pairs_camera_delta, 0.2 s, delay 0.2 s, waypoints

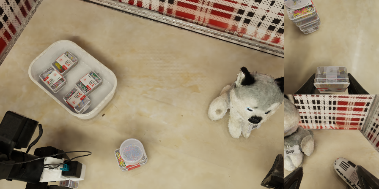R 362 168 657, 35 -74 57, 93 31 -18, 90. L -176 200 694, 60 38 71, -8 90 -42, 49. Camera 782, 0 -41 -91

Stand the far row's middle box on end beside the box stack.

R: position x=+0 y=+0 z=+0 | L: position x=+26 y=-11 z=-10 rotation rx=-0.9 ry=+23.8 rz=-12.5 grip=-10
